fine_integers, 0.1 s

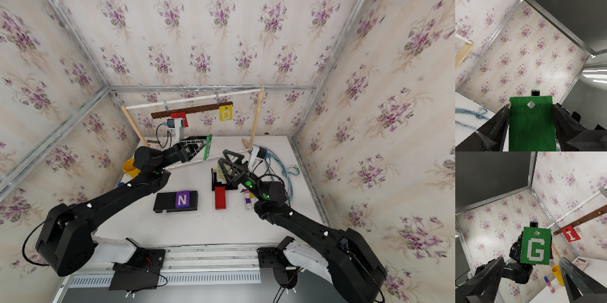R 247 -56 402, 45 72 53, 84 -15 -52, 83. L 291 6 434, 16 -91 38, -82 9 57, 63. Camera -56 -60 791, 64 -2 -77, -2 -100 1
24735,-5632,40199,-10865,-2006,-13345,8287,29143,552,43402,11543,-4434,9503,6350

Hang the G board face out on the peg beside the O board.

25096,-5384,41020,-10697,-1805,-13535,8406,28372,536,45084,10920,-4923,9571,5264
